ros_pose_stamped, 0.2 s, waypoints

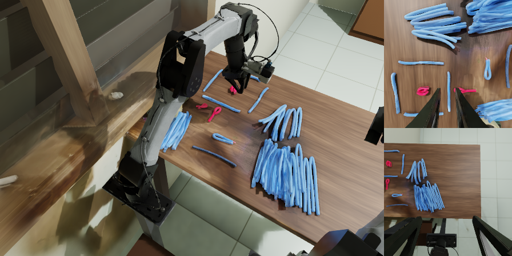R 270 -261 308, 48 2 -88, 2 -100 -1, 92. L 449 128 115, -2 -33 -94, -100 1 2, 27. Camera -191 -83 734, 52 33 -79, 54 -84 0
right_pose: {position: {x: 0.2699, y: -0.2608, z: 0.3077}, orientation: {x: -0.969, y: -0.010, z: -0.247, w: 0.006}}
right_gripper: {position: 0.0922}
left_pose: {position: {x: 0.4490, y: 0.1284, z: 0.1153}, orientation: {x: 0.696, y: -0.698, z: 0.110, w: 0.126}}
left_gripper: {position: 0.0271}

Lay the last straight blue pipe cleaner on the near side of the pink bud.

right_pose: {position: {x: 0.2699, y: -0.2608, z: 0.3077}, orientation: {x: -0.969, y: -0.009, z: -0.247, w: 0.006}}
left_pose: {position: {x: 0.4484, y: 0.1286, z: 0.1163}, orientation: {x: 0.696, y: -0.698, z: 0.111, w: 0.124}}
left_gripper: {position: 0.0273}
